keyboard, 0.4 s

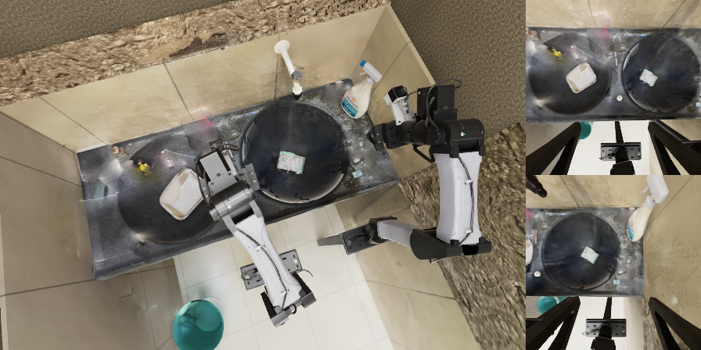R 350 703 328, -15 89 44, 95 1 30, 92. L -89 713 187, -11 90 42, 95 -3 30, 92. Camera 1025, 0 96 27, 100 0 0

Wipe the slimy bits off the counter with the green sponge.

R> a19 f38 w6 k2 q5 l1 L> a25 f33 s3 k1 q3 l2 x59
